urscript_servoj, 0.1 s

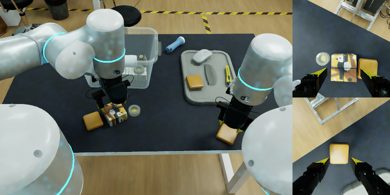R joints -124 74 -40 124 -82 56 -24, 544 -284 48, 0 0 -100, 55 84 0, 55. L joints 89 66 13 115 99 10 12, 636 148 70, 0 0 -100, -48 88 0, 81. Camera 53 44 795, 65 -2 -76, -2 -100 1
servoj([-2.1631, 1.2941, -0.6966, 2.1598, -1.4329, 0.9801, -0.4158]) # right
rq_move(86) # right
servoj([1.5467, 1.1557, 0.2347, 1.9995, 1.7338, 0.1668, 0.2153]) # left
rq_move(2) # left

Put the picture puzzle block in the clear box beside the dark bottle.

servoj([-2.1642, 1.3029, -0.7073, 2.1671, -1.4324, 0.9859, -0.4187]) # right
rq_move(88) # right
rq_move(0) # left
